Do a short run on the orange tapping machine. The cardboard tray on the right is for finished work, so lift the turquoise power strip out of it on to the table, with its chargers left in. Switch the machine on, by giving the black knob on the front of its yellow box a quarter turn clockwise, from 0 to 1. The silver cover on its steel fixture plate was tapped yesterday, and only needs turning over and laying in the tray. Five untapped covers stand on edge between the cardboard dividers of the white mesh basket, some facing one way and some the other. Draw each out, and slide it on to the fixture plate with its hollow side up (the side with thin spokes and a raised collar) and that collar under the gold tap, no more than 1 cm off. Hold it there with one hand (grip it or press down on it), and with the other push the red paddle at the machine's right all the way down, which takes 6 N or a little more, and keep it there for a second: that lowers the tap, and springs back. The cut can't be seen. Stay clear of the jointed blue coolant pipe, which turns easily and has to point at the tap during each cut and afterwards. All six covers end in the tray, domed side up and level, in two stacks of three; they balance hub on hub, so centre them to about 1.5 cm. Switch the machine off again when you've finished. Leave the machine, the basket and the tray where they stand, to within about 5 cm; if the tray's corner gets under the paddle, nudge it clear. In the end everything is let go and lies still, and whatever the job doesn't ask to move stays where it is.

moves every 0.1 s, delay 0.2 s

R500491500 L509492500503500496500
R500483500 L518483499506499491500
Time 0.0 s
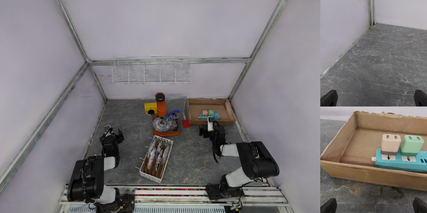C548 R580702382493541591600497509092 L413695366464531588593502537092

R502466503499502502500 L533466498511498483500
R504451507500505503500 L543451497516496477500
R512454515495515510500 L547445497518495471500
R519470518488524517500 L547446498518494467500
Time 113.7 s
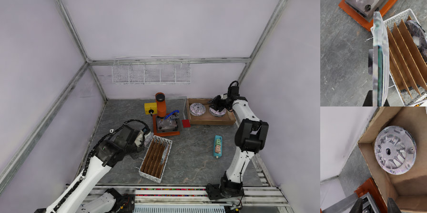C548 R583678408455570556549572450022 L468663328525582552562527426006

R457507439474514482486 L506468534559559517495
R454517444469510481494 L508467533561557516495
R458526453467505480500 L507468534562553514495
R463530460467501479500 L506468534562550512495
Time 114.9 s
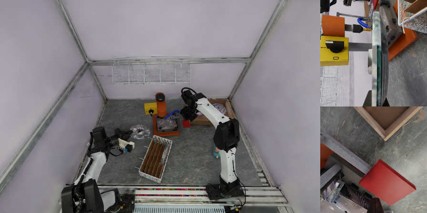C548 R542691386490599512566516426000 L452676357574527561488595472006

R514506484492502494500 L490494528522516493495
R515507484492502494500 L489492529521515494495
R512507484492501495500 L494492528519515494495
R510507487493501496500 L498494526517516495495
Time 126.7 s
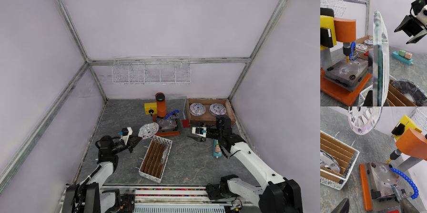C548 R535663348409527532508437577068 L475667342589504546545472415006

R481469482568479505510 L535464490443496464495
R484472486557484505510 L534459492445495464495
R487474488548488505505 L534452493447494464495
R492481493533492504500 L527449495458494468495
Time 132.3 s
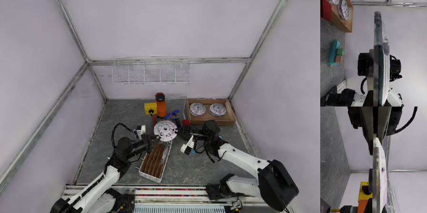C548 R514653342401501517499400502006 L498654334589501545500400502006

L500500500499500501525
hold
hold
hold
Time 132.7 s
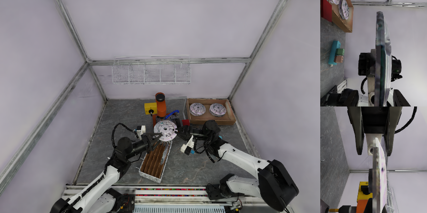C548 R514653342401500517500400501006 L498654334589502545501400503041

R511502501 L491499495
R523501502 L481500490
R543501506500502499495 L476503486502498505500
R557498506501502499495 L478512483502498511500
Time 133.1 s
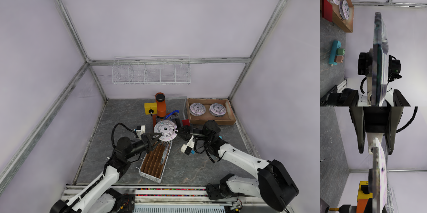C548 R517654344402501519499400501006 L496652334588501547500400501041

R562502516500512498495 L489524485501497520500
R559510526497521496495 L497532490500495526500
R555519537494531495495 L503533495501493533500
R555522546492537494495 L505531497504492539500
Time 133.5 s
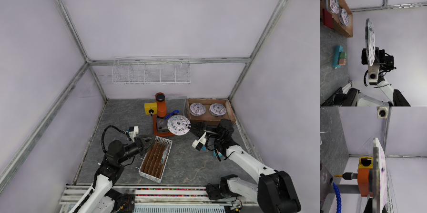C548 R535653351405500532499400497006 L490650329586505550509401494041

R558524554491543494495 L503532498505492545500
R562524558491547494495 L501536501504492550500
R563523559491548495495 L499542502501493554500
R563524559491549496495 L496544501499495556500
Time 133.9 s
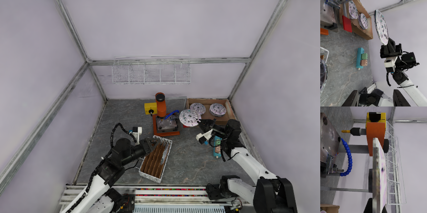C548 R552658364424506564495400503006 L495652326579528554541410487041

R561520557493549497495 L493543499496498555495
R560511555496548498495 L490541498494501554495
R556499553500547498495 L489538496491505551500
R553490552504547499495 L489537492488508548500
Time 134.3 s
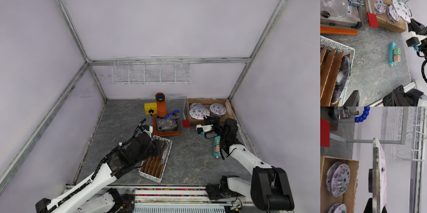C548 R569671380461521590493402520006 L500658326558561554578439485038

R550486549506547500495 L489536489484511544500
R550487547507548500495 L489536486480513542500
R549488545508549501495 L490539484475516538500
R549489543508551501495 L490541481471518536500
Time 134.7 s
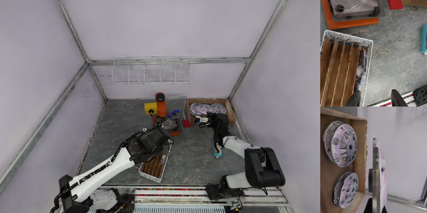C548 R582678395502529596498404529006 L502663326533584544594473481037

R547489539508550501495 L488549480470515529500
R545491534508548502495 L486553480471511523500
R543498527506544502495 L483542482478506516500
R540507522504541502495 L485526486485503511500
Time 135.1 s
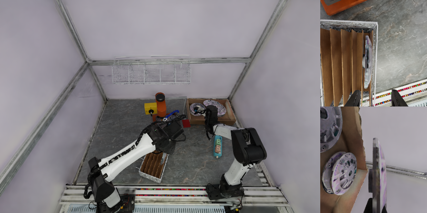C548 R595681412549527583510404525006 L505675325510598518595496468037

R534521515502532501495 L488514487490501507500
R530532510501525501495 L489511489492500506500
R525538503500517500495 L489511491493499506500
R523538503501511500495 L489511491493499506500
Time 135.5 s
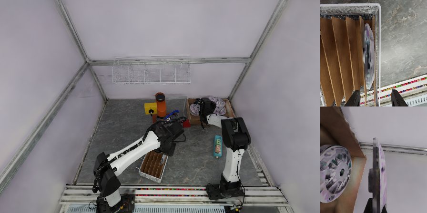C548 R603685420569525567517403519006 L504678324507599511594497465037

R516519502503508500495 L490511493494499506500
R509500503506505500495 L492510494496499505500
R505488503507504500495 L495507496497499504500
R504484503507504500495 L496505497
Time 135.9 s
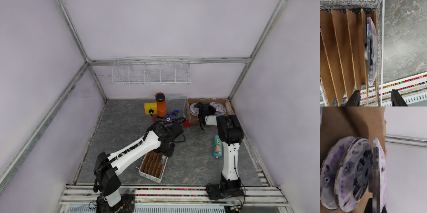C548 R608700421575529560518404523006 L502679322504600507594498465037

R504487502505504500495 L498502499
R504488501505504500495
R504489501504504500495
R503491501503503500495
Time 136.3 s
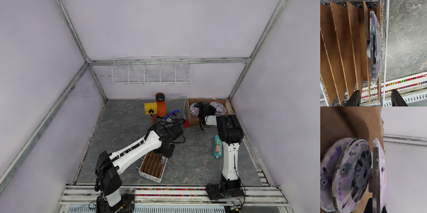C548 R608699421575527560519404520006 L501681321502600505594500465037

R502494500
R501497499
hold
hold
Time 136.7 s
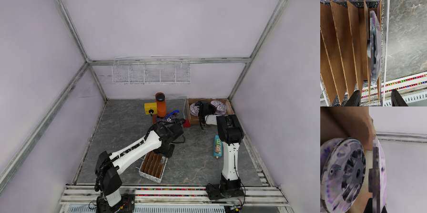C548 R609697422577525558519403516006 L501681321501600505594500465037

hold
R502504501 L500511502500500500492
R504508501 L500521505500499500492
R505512502 L502529508501499499493
R505516503499500500495 L506529512502499497500
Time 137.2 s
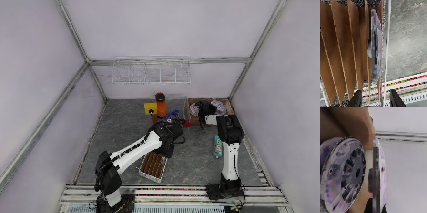C548 R610697421578525558519403516006 L500683321500600504594501466031

R505519505 L508519511503500496500
R504523506499500500495 L509508510503500496500
R502519505 L509500508504501496500
R500513504 L507498506503501497500
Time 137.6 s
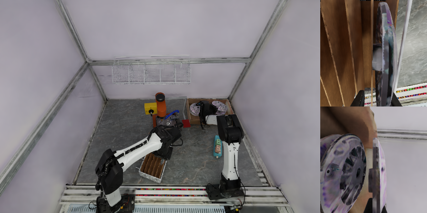C548 R612699422578525557520403515006 L499692322498600502595502467027

R498507503 L506498505502501498500
R498506503 L505498504
R498506503 L504498503
R498506503 L504498503
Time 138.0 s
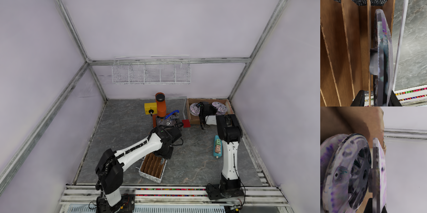C548 R612701422579525556520403516006 L500692323500600503595501468027

R498507503 L503497503
R499506502 L502497502
R499504501 L502498501
R499501501
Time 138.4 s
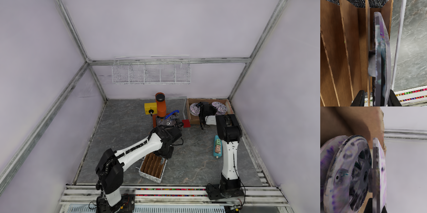C548 R612702422579525556520403515006 L501692323501600504595501468027

hold
hold
hold
hold
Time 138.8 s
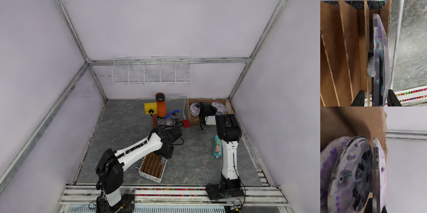C548 R612703423578525557520403515006 L501691323501600504595500467027

hold
R499499499498500502514 L500500500500500500473
R499497499496500504508 L500500500500500500473
R498495498495500506519 L500500500500500500491
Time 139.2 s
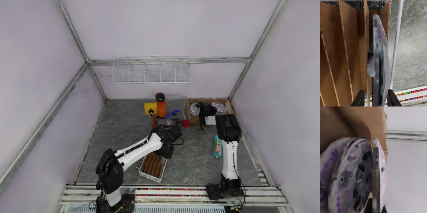C548 R612703423578525557520403516006 L501691323501600505594500467018

R498495496493500508511 L500500500500500499495
R498494493492500509521 L499485499503500499495
R498490492492500509514 L498470497505500498495
R499488491492500509521 L497452496512500496495
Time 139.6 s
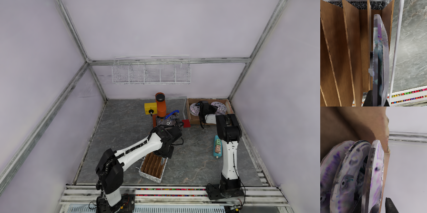C548 R611703424577531556525405519033 L501691324501600505594501467006

R499489491492500509514 L495438493518500493495
R492492488491500510508 L492426489526500490495
R484495485490500511500 L489420490531500489495
R478493483489501512500 L480432500535514492495
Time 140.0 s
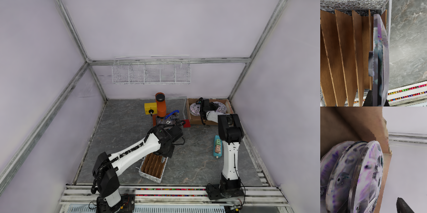C548 R611701424574538555531408523053 L501681323504599514594501465006

R476489482489501512500 L472447512538527497495
R476473482490500511500 L465468522539539505495
R480460480491500509500 L466479528539546511495
R483445476496501513500 L473481533541549513495
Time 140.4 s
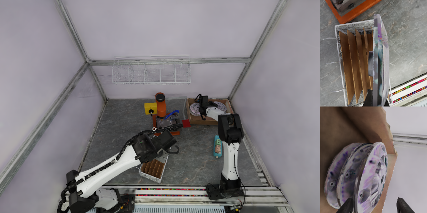C548 R606699423570549552539413529053 L495663319518590540586506450006

R484436473501502517500 L480478534542552514495
R479453465511505530489 L485475531544553513495
R475473460519507542489 L489472529545553512495
R470495456522511554485 L493470526545550511495
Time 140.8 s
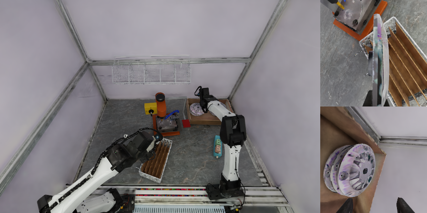C548 R601678421562556555553418522049 L478664327527578557550539422006

R467508457522514562491 L497468524546548510495
R464510463519518568485 L500467523546545509495
R464508464515521572490 L500467521546543508495
R462505463506525574485 L498468522547541507495
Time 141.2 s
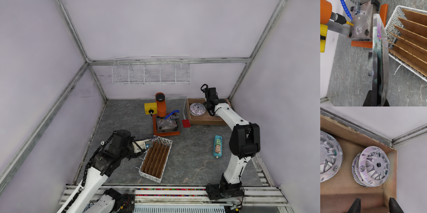C548 R593676409536567565589454498030 L468665334541565564512566426006

R459504460498527575490 L497470523548540506495
R451508454485531571487 L495477527547538503495
R445515446473532568492 L494484530545536501495
R434521443462531553489 L494492531540532497495
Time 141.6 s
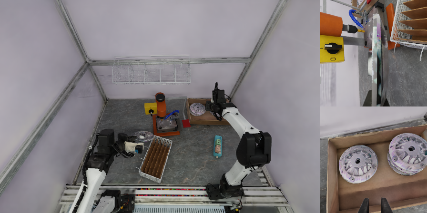C548 R585673403508572569596513476013 L461665341553551567491583445006

R426519444456529539494 L495494530536528494495
R424523450456520520500 L496494528532524492495
R433533450455514506500 L495493527529522492495
R452544451457511494500 L493494524526519492495
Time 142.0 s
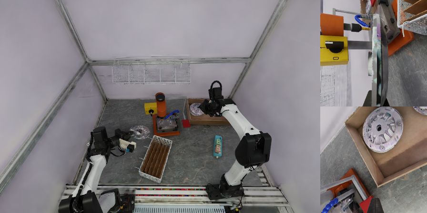C548 R562673395482585549568547444000 L454674355570532564486594468006

R466546454461509488500 L492495523524518492495
R488548459467507486500 L491493522523517493495
R504548464472506486500 L490491523522516493495
R512534469478505489500 L494490522521516494495
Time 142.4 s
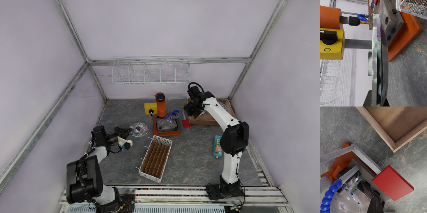C548 R545682390484595526566529431000 L450683364578520560492597477006

R513520474484504492500 L498492520518517494495
R510508478489502494500 L515494521515520495495
R510505478490501495500 L530495522513522496495
R509505478490501495500 L546494520510524498495
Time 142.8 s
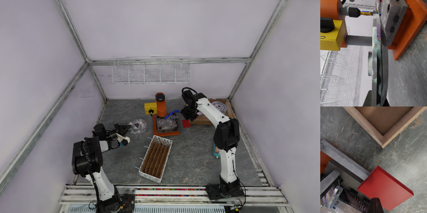C548 R544691387491599514565516426000 L446688374584508554498599489006

R509505478490501496500 L556494517508524499495
R508505480491501496500 L547494509505520499495
R507504483492500497500 L535498504503515499495
R505504487494500497500 L524502498501511499495
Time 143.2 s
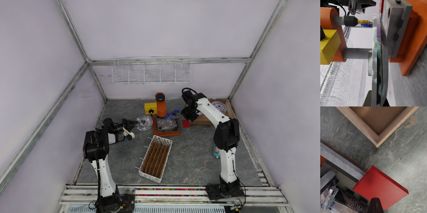C548 R545691385493599511565513425000 L461690385594501534499600498006

R503503491496500498500 L519502497501509500495
R502502495 L513498497502506500495
R501502498 L509495496502505500495
R501502499 L506496495501504500495
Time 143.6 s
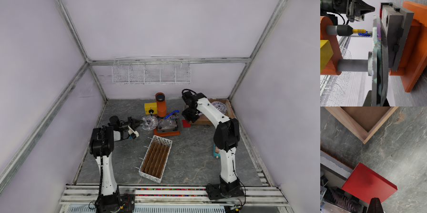C548 R546692382495600507565508424000 L467692386596501528500600498006

R500502499 L503496495501504500495
R500502499 L503496495501504500495
L503496495501504500495
L503496496501503500495
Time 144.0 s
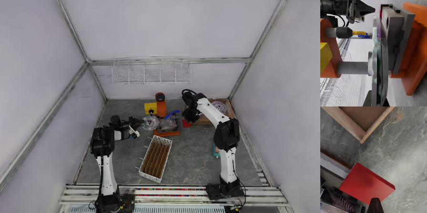C548 R547692382496600505565507424000 L468692385596501526500600498006

L502497497
R499499502 L502497498
R499499502 L501497499
R499499502 L501497500
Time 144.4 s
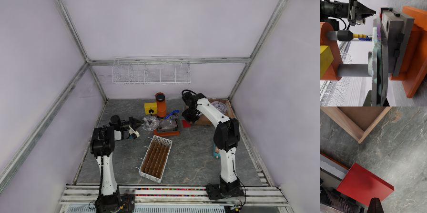C548 R547692382496600505565506424000 L468692385597501524500600498006

R500499502 L500497500
L500497501
L500497501
L500497501
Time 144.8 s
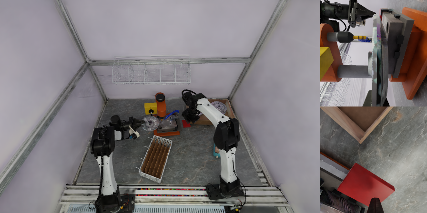C548 R547692382496600506565507424000 L468692384597501524500600498006

L500497500
L500498500
L500498500
L500498500
L500498500
L500498500
L512498502501502500495
L524498504501504500495
L532498505501505500495
L534502506500505500495
L529509506498504500495
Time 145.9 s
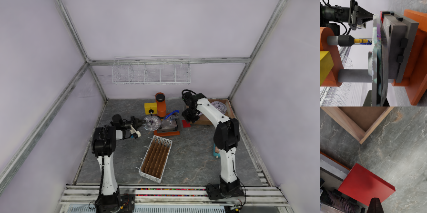C548 R546692382496600506565507424000 L473690384598500520499600500006

L525515507496503500495
L527517508496503501495
L527519506496503501495
L519522505496501501495
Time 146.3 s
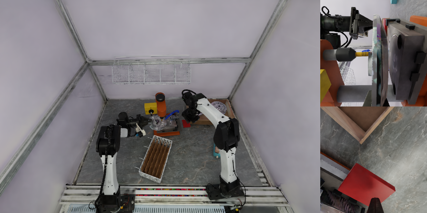C548 R546692382496600506565507424000 L483688385599500513500600503006

L520524504496500500495
L514523502496500500495
L502521504496498500495
L496516506497497500495
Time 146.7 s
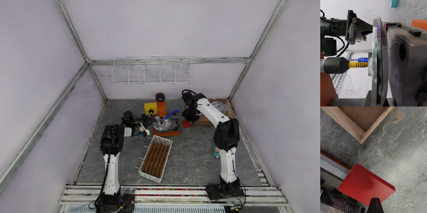C548 R546692382496600506565507424000 L490690385600500509499600502006

L495513506498497500495
L495513505498498501495
L495513505498498501495
L496513504498498501495
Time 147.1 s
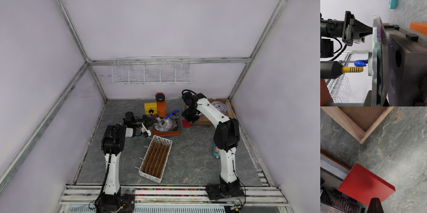C548 R546692382496600506565507424000 L491691385600500509499600501006

L496511504
L498507502
L499502501
hold
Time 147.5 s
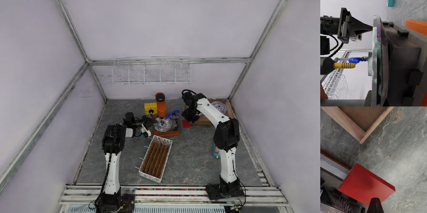C548 R546692382496600506565507424000 L491694386599501511499600500006

hold
hold
R499510500
R499521500
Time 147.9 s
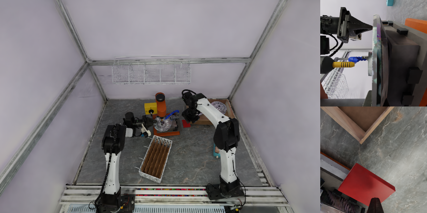C548 R546692382496600506565507424000 L490694386599501511499600501006

R499531499
R500536498
R499535501
R500547499
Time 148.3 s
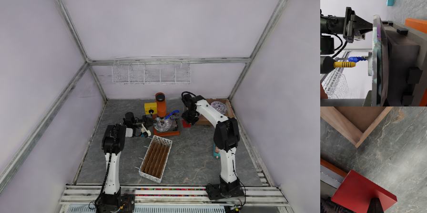C548 R547696382496600506565507424000 L490694386599501511499600500006

R500550498496500499500
R500552498495500498500
R500550498494500498500
R500551498494500498500
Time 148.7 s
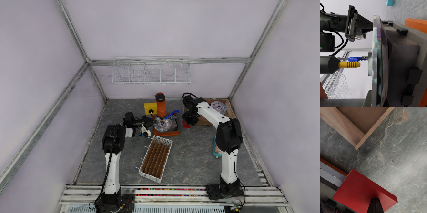C548 R547699382494599510564511424000 L490694386599501511499600500006

R500553498494500498500
R499556498494500498500
R499557498494500498500
R500559498494500498500
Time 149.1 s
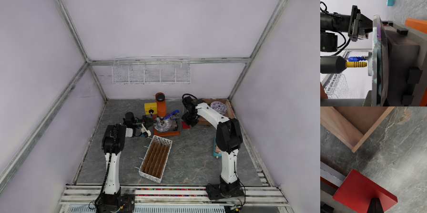C548 R547701382494599510564512424000 L490694386599501511499600500006

R500561498494500498500
R500565498494500498500
R499565498493500497500
R499565498493500497500
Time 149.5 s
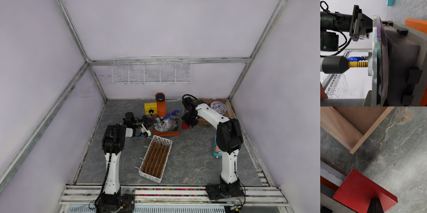C548 R547702382494599511564513425000 L490694386599501511499600500006

R500564498492500497500
R500565498492500497500
R500565498492500497500
R500565498492500497500
R500565498492500497500
R500565498492500497500
R500565498492500497500
R500565498492500497500
R500565498492500497500
R499565498492500497500
R499549498492500497500
R500533498492500497500
R500518498492500497500
R500503498493500497500
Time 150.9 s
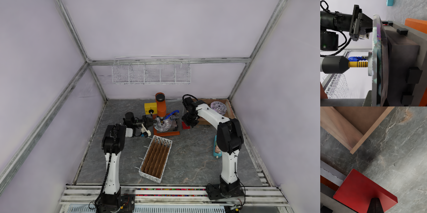C548 R547702382494599511564513425000 L490694386599501511499600500006

R500494498494500498500
R500490498494500498500
R501498496493500498500
R502498493494500498500
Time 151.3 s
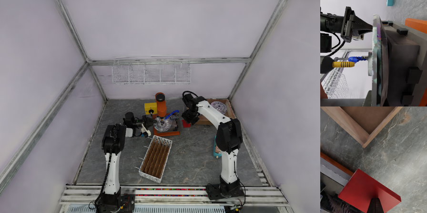C548 R546695383494599511564512425000 L490694386599501511499600500006

R502505491494500498500
R502510491494500498500
R501509494496500498500
R501509496496500499500
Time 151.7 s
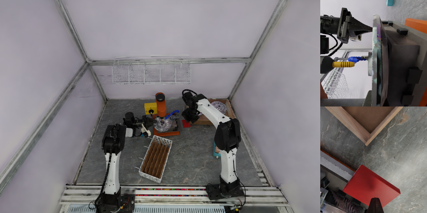C548 R546693383494599509565511424000 L490694386599501511499600500006

R501509497497500499500
R501508497
R500504498
R500502498
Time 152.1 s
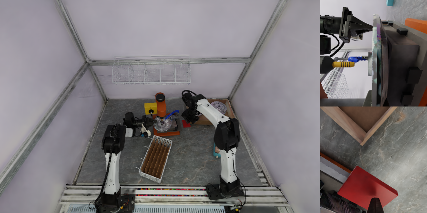C548 R546694382495600507565508424000 L490694386599501511499600500006

R500502498
R500502498
hold
hold
hold
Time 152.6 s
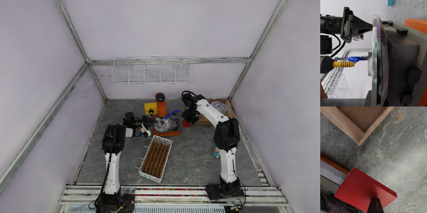C548 R546695382496600506565507424000 L490694386599501511499600500006

hold
R499491501 L490496498499498499495
R499483501502500502500 L479492498499496499495
R500474496508497506500 L465491497499493499495
R501467493513494510500 L455489498500491499495
